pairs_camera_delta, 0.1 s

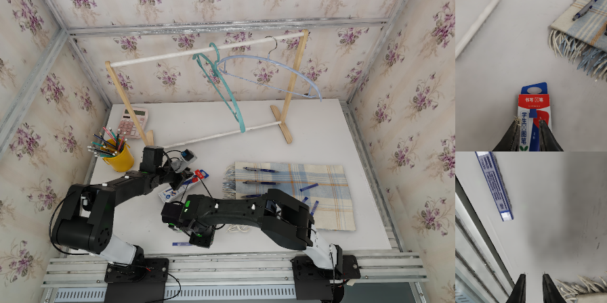R -69 287 864, 8 55 83, 20 -82 53, 18. L -146 80 972, 59 -2 80, 58 70 -42, 20. Camera 923, -2 -54 -84

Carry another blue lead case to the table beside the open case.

R: position x=+73 y=-38 z=-12 rotation rx=+2.0 ry=+11.5 rz=+23.4 grip=-1 | L: position x=-3 y=+30 z=-30 rotation rx=-1.3 ry=+6.3 rz=+6.0 grip=+1
